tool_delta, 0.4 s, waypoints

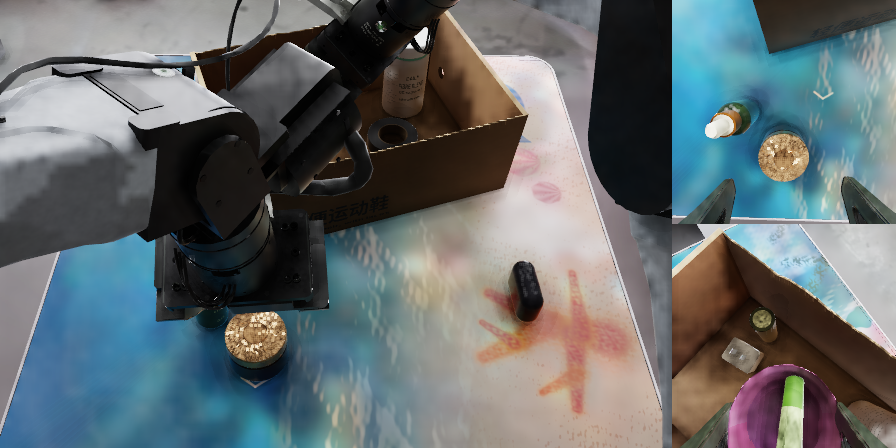R -5 445 569, -49 81 33, 54 -2 84, 69. L -66 452 295, 1 95 30, 100 -3 7, 76. Camera 554, 0 78 63, 100 0 0

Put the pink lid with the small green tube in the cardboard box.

R492501507503501500484 L491499513504498500501
